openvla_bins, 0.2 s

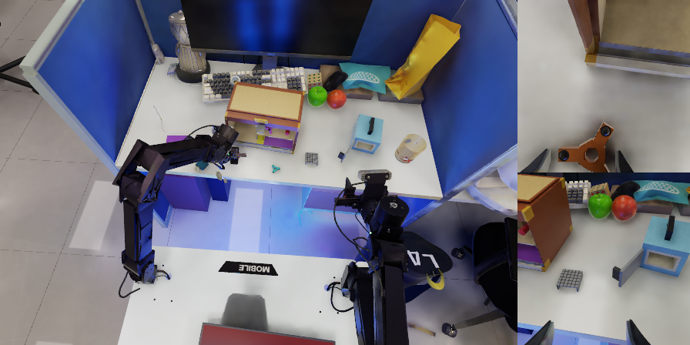R 281 24 805, -8 -67 74, 100 -5 6, 43. L -128 -63 1051, 0 -2 100, 100 4 0, 43. Camera 908, 2 -48 -88

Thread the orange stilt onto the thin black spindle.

128 128 128 128 128 128 128 128 128 128 129 128 127 108
